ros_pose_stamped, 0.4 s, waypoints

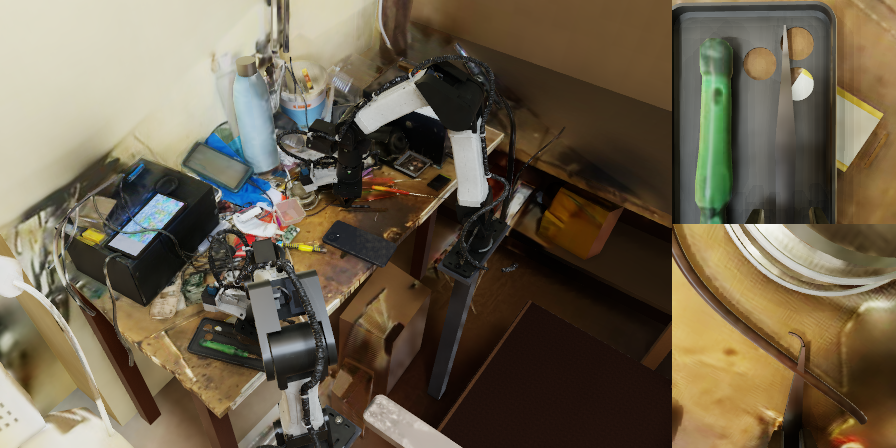R 317 -237 13, 5 3 -100, 56 -83 0, 8. L 253 191 27, 39 15 -91, 35 -94 0, 22. Camera -270 593 1040, 40 -54 -74, -80 -60 0
right_pose: {position: {x: 0.3175, y: -0.2366, z: 0.0133}, orientation: {x: -0.956, y: -0.293, z: -0.028, w: 0.009}}
right_gripper: {position: 0.0080}
left_pose: {position: {x: 0.2525, y: 0.1907, z: 0.0268}, orientation: {x: -0.961, y: -0.175, z: -0.210, w: 0.040}}
left_gripper: {position: 0.0221}

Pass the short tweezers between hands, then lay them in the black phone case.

right_pose: {position: {x: 0.3086, y: -0.2429, z: 0.0134}, orientation: {x: -0.956, y: -0.293, z: -0.027, w: 0.009}}
right_gripper: {position: 0.0000}
left_pose: {position: {x: 0.2504, y: 0.1780, z: 0.0851}, orientation: {x: -0.962, y: -0.176, z: -0.209, w: 0.014}}
left_gripper: {position: 0.0222}
